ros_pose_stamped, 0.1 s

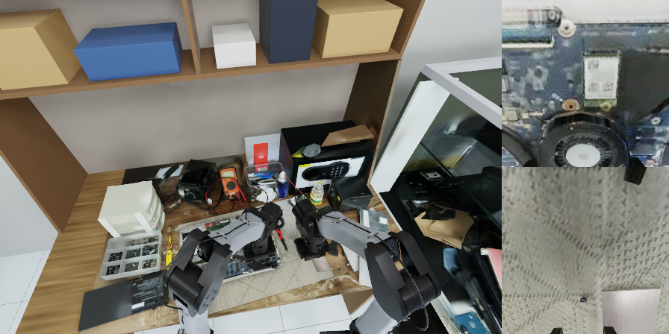R 255 -128 36, 1 0 -100, 21 -98 0, 25. L 257 46 35, 0 1 -100, 20 -98 -1, 52. Camera -91 56 866, 69 0 -73, -3 -100 -3
right_pose: {position: {x: 0.2549, y: -0.1279, z: 0.0356}, orientation: {x: -0.994, y: -0.107, z: -0.003, w: 0.000}}
right_gripper: {position: 0.0253}
left_pose: {position: {x: 0.2569, y: 0.0463, z: 0.0354}, orientation: {x: -0.995, y: -0.100, z: 0.001, w: 0.005}}
left_gripper: {position: 0.0523}

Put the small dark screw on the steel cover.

right_pose: {position: {x: 0.2924, y: -0.1122, z: 0.0688}, orientation: {x: -0.991, y: -0.116, z: -0.062, w: 0.008}}
right_gripper: {position: 0.0362}
left_pose: {position: {x: 0.2542, y: 0.0477, z: 0.0324}, orientation: {x: -0.995, y: -0.101, z: 0.005, w: 0.006}}
left_gripper: {position: 0.0423}
